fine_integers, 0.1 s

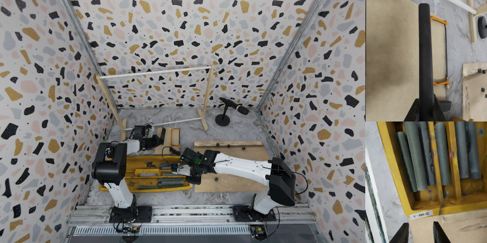R 148 18 110, 3 28 -96, 99 -14 -1, 28. L 397 186 61, 47 -60 -65, 1 -73 68, 14. Camera -125 66 894, 64 -2 -77, -1 -100 1
14843,1790,10969,-22188,-19149,-3096,2814,39695,18623,6083,23362,2405,5750,1442

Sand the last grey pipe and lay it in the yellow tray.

14843,1791,10969,-22195,-19155,-3074,2797,40484,18893,7934,22796,2851,6637,0
